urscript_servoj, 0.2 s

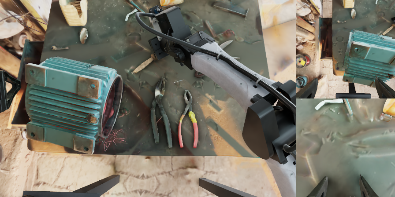R joints 33 150 125 -27 4 1, 546 37 16, 55 29 -78, 50 -87 3, 50. L joints 12 78 98 -84 5 11, 278 354 306, 46 1 -89, -1 -100 -2, 92. Camera 155 52 658, 28 3 -96, 2 -100 -2
servoj([0.5819, 2.6123, 2.1747, -0.4653, 0.0693, 0.0230]) # right
rq_move(115) # right
servoj([0.2076, 1.3621, 1.7122, -1.4597, 0.0928, 0.2007]) # left
rq_move(0) # left

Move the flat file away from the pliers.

servoj([0.6138, 2.5852, 2.1641, -0.5377, 0.1954, 0.2539]) # right
rq_move(117) # right
